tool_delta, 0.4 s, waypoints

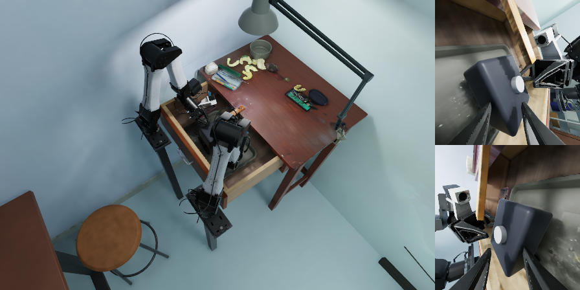R 3 1033 642, -37 45 81, 44 86 -27, 52. L -54 1036 719, 67 50 -55, -1 -73 -68, 49. Camera 1002, -1 87 50, 100 1 0

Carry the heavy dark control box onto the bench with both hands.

R488456496508500492499 L487550494480503498499
